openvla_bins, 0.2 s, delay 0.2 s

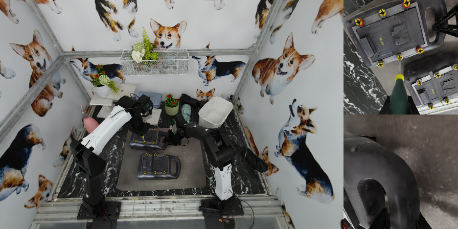R -37 177 952, -66 47 59, 75 48 46, 32. L -164 101 799, 0 57 82, 91 35 -24, 19. Camera 880, -1 -65 -76

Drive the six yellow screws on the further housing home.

128 128 128 128 128 128 0 128 128 128 127 175 195 0
